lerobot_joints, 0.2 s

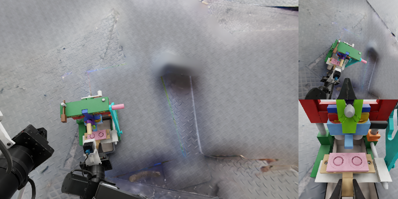R joints 56 125 48 27 52 44, 329 93 83, 87 -10 -48, -12 -99 -1, 18. L joints -1 72 88 -64 9 -26, 323 138 427, 66 -16 -73, 22 -89 39, 0. Camera 165 -64 875, 34 -10 -93, -29 -96 0
{"right_j1.pos": 56.5, "right_j2.pos": 125.1, "right_j3.pos": 47.6, "right_j4.pos": 27.2, "right_j5.pos": 51.9, "right_j6.pos": 43.6, "right_grip.pos": 19, "left_j1.pos": -0.6, "left_j2.pos": 72.4, "left_j3.pos": 88.3, "left_j4.pos": -63.6, "left_j5.pos": 9.0, "left_j6.pos": -25.6, "left_grip.pos": 0}

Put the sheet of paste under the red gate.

{"right_j1.pos": 56.6, "right_j2.pos": 124.8, "right_j3.pos": 47.5, "right_j4.pos": 27.0, "right_j5.pos": 52.8, "right_j6.pos": 43.8, "right_grip.pos": 0, "left_j1.pos": -0.6, "left_j2.pos": 72.4, "left_j3.pos": 88.3, "left_j4.pos": -63.6, "left_j5.pos": 9.0, "left_j6.pos": -25.6, "left_grip.pos": 0}
